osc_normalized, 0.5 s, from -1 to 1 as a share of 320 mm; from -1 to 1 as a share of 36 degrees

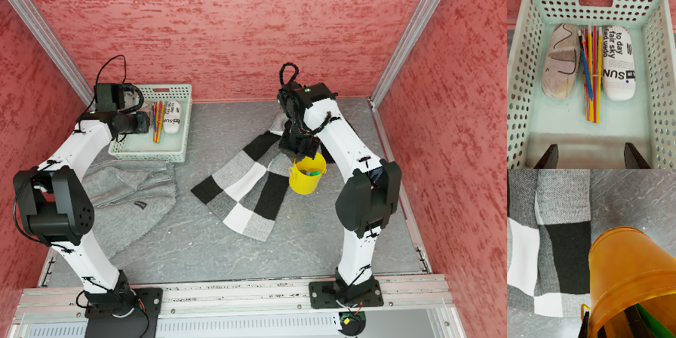R 345 -182 181, -1 0 -100, -42 -91 1, 5. L 519 303 161, 65 -1 -76, -1 -100 0, 51. Camera -83 -43 868, 51 -2 -86, -4 -100 0

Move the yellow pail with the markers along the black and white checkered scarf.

[-0.187, 0.423, -0.036, 0.038, -0.013, -0.114, 0.99, -0.218, -0.007, 0.064, 0.005, 0.111, -0.023, 0.01]
